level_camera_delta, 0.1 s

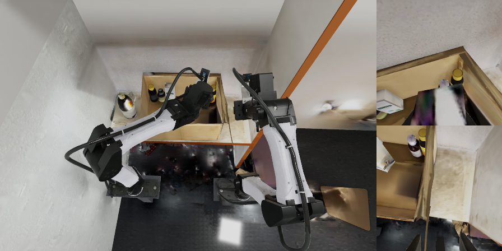R 190 626 394, -7 83 55, 99 0 12, 36. L 46 657 510, 22 45 87, 95 11 -30, 38. Camera 1269, -1 89 46, 100 1 0

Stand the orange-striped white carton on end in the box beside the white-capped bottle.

R500500500500500500499 L482558540507475491462
